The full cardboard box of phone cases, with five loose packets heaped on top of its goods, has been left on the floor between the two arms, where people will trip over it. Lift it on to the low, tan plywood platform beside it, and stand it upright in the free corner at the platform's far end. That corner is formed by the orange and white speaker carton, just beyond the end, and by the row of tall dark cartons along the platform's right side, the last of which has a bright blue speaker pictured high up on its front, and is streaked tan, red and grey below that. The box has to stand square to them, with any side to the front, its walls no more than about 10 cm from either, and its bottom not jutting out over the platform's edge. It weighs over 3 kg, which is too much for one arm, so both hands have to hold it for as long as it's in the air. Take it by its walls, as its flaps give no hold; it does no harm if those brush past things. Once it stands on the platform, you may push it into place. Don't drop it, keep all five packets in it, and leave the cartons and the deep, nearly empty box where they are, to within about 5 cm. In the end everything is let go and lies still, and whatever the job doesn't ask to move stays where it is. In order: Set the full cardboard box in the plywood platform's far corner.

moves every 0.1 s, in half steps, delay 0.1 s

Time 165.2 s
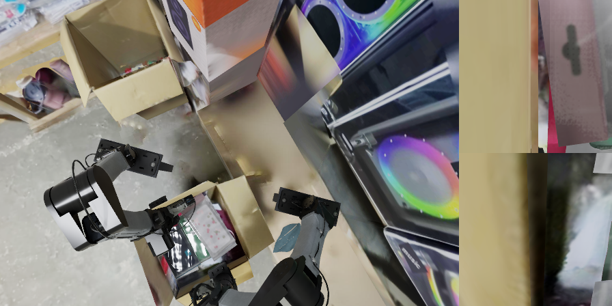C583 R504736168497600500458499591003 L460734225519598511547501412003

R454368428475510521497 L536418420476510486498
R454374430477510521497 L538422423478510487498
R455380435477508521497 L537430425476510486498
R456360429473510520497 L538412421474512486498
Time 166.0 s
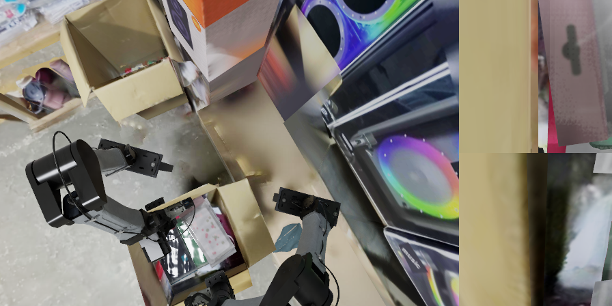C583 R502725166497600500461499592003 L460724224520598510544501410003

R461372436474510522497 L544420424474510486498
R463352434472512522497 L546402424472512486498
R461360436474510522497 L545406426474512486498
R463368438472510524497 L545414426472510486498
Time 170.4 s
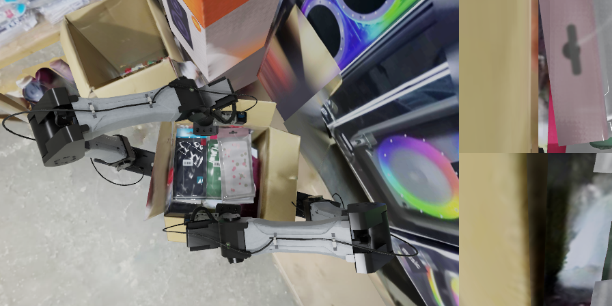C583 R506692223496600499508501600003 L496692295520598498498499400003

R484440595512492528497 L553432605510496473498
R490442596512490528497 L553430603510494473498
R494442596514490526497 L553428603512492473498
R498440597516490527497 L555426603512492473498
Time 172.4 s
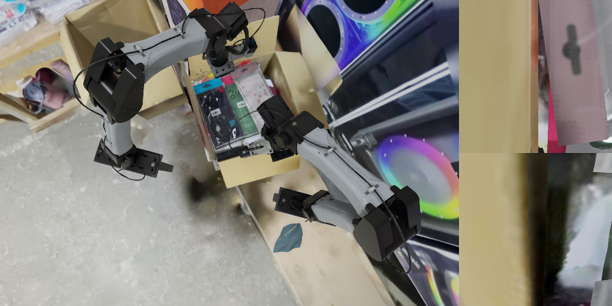C583 R542694278495600498468500595003 L505694340517598507537500407003

R535448620529482508497 L549416590526482478498
R534446624531482509497 L547412592527482480498
R538450625531482509497 L547414592529482480498
R542454628531482507497 L549418594531480480498
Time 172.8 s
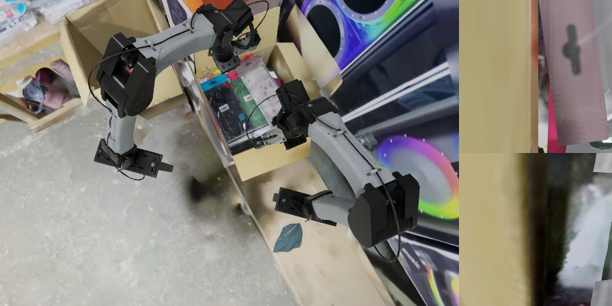C583 R551696287495600497459501591003 L508696345516598508546499411003

R537454619531484507497 L544420587531482482498
R523474601527488506497 L541438579529488482498
R512488585527492506497 L538452570529492482498
R505494574525496506497 L537458564529494484498
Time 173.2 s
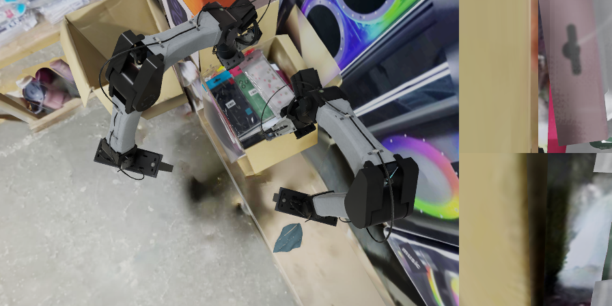C583 R558700295495600497452500587003 L510699349515598510553501415003

R496492552519498505497 L529458553524496485498
R489488535513498506497 L520454543520496485498
R485486522509498505497 L515454533516496486498
R481486517507498507497 L513452532516496488498
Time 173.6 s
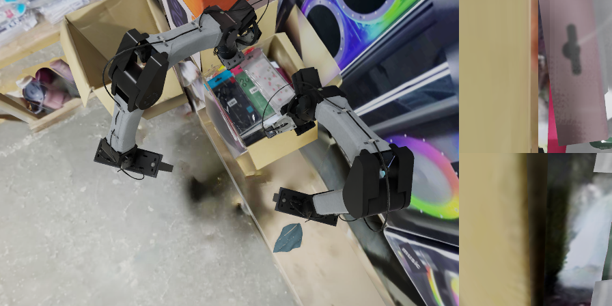C583 R560705298496600499450499587003 L510704351516598512555501416003

R483480522509500505497 L517442537518498487498
R483484520509500505497 L515446537518498489498
R485488516507500505497 L513450534518498489498
R484492512505500505497 L509456532516498490498
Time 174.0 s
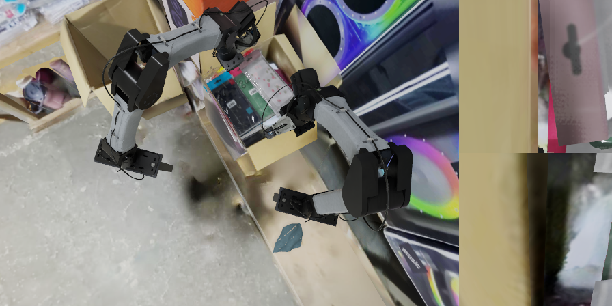C583 R560705298496600498449499586003 L510704350515598511555501417003

R485496508 L508460529516498490498
R485498506503500505497 L508462529515498492498
R487498504 L508460529515498492498
R489496504 L512460530515498492498
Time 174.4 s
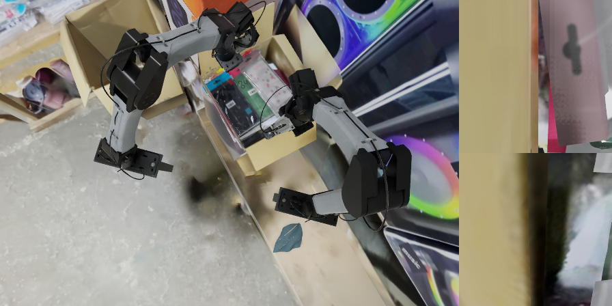C583 R559705297497600499449499586003 L509705350516598511556501417003

R489496504 L512460530515498492498
R489496504 L511458532515498492498
R489496506 L511458532515498492498
R489496506 L514458530515498492498
R487496506 L513458532515498492498
R487496506 L513458532515498492498
R491498507502500502532 L514460530512496490532
R493500507502498500532 L514462530510496487532
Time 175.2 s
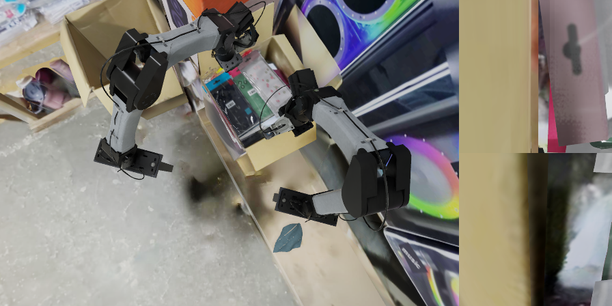C583 R559705297496600499449499586009 L509705350515598512556501417009

R495492507502498500520 L516452527508496485520
R497482508 L519448523508498485500
R497456508506498501500 L519424519509498481500
R493430517512498504500 L519402519511498479500
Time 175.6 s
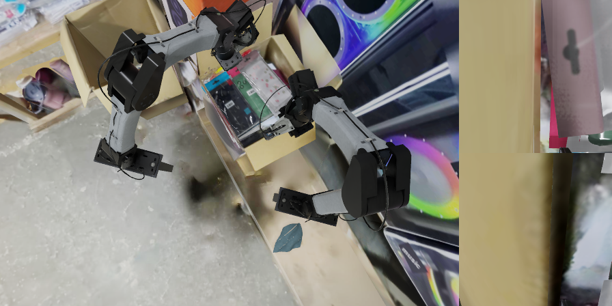C583 R559705296497600496450502586034 L509702351516598514556503417034

R492402529519498507500 L515374508514498472500
R489390535523498507500 L514360500519498466500
R487394530523498509500 L505360479520498462500
R488398527523498511500 L498376461516498462500
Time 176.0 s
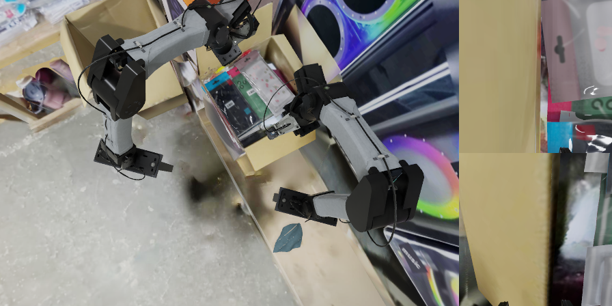C583 R559692296496600500450498586034 L507686350523595521556505417034

R488406525523498511500 L495398455512498463500
R491412523523498511500 L497410451509500465500
R491432523519498511500 L504432458506500471500
R493448519515496510500 L513448470504502476500
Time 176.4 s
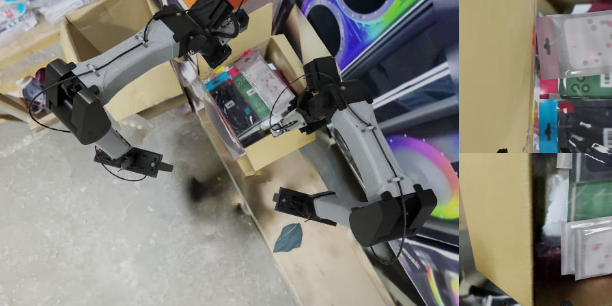C583 R558680297493599508450490586034 L503671342536588530558505418034

R493466517511496508500 L518468487499502482500
R493474517509496505500 L521482497498500486500
R491476517509496505500 L520486499498500488500
R491476517509496505500 L520482501498502488500
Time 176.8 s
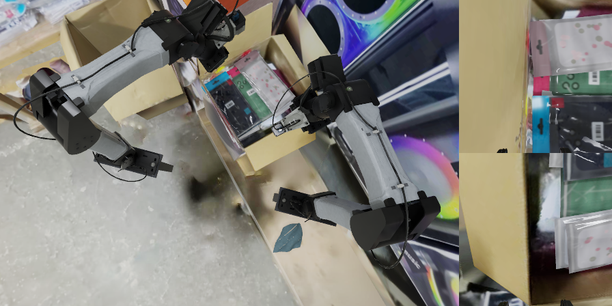C583 R558677297491599509451487586034 L502668339539587531558504419034

R491476517507496505500 L522480501500502486500
R491476517507496505500 L522480503500502486500
R493478517509496505500 L522480503500502488500
R493480517507496505500 L522478503500502488500
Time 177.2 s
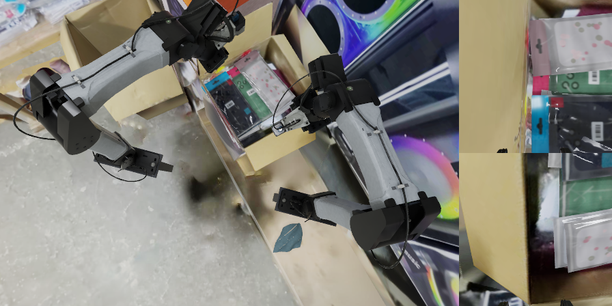C583 R558677297491599509451487586034 L502668339539587531558503419034

R494482515508496503500 L522478503500502486500
R494482515508496503500 L522478503500502488500
R494482515508496503500 L522478503500502488500
R494482515508496503500 L522478503500502488500
R494482515508496503500 L522478503500502488500
R494482515508496503500 L522478503500502488500
R494484513508496503500 L522478503500502486500
R495490509506496503500 L520478503500502488500
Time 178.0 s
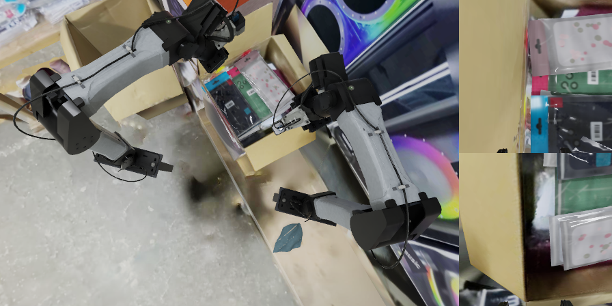C583 R558675298490599511450486586034 L502668339540586531558503418034

R497494506 L516482504499500490500
R497494504 L513482506501500492500
R497494504 L511482506501500492500
R497494504 L511482506501500492500
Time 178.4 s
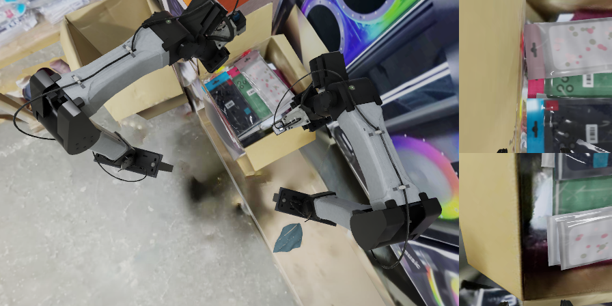C583 R558675298490599511449485585034 L503668338541586530558501418034

R497494504 L511482506501500494500
R498494502 L511482506503500494500
R500496502 L511482508503500492500
L511482508503500494500
L511482508503500494500
L511482508503500494500
L511482508503500494500
L511482508503500494500
L511482508503500494500
L511482508503500494500
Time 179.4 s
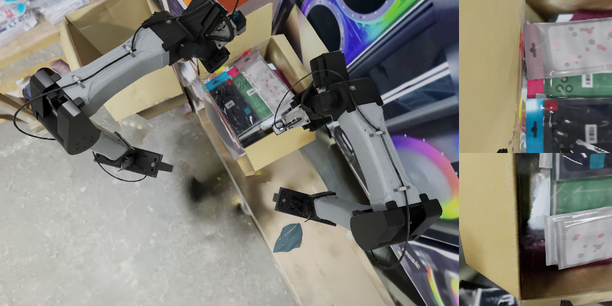C583 R557674298489599512449484585034 L503667338542586530557501418034

L509486505
L506492503
L504498501
hold
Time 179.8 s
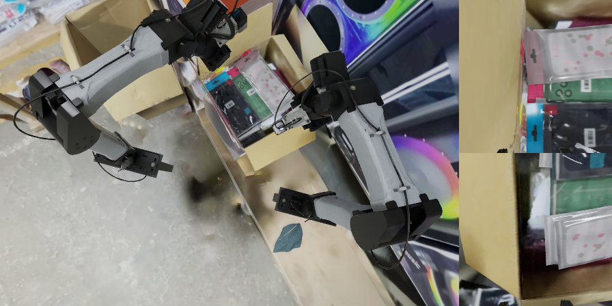C583 R558674298489599512449484585034 L504666339543585531558500418034

hold
hold
hold
hold
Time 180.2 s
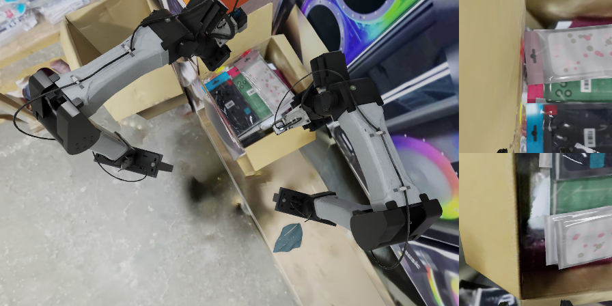C583 R558674298489599512449484585034 L504666339543585531558500418034

done
